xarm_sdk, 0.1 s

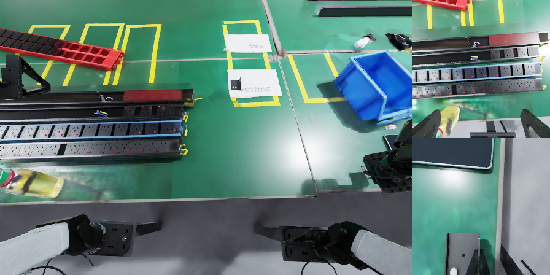R 180 -503 51, 4 -49 -87, -99 -12 2, 2. L 269 355 319, 47 1 -88, -1 -100 -2, 95. Camera 59 1 563, 42 2 -91, 3 -100 -1
right.set_servo_cartesian([180.1, -503.1, 50.8, 178.7, -29.7, -82.7])
right.set_gripper_position(15)
left.set_servo_cartesian([268.9, 354.9, 319.2, -178.6, -28.1, -1.5])
left.set_gripper_position(850)

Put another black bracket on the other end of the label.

right.set_servo_cartesian([182.4, -506.6, 60.1, 179.7, -31.3, -83.7])
right.set_gripper_position(0)
left.set_servo_cartesian([268.9, 354.8, 319.3, -178.6, -28.1, -1.5])
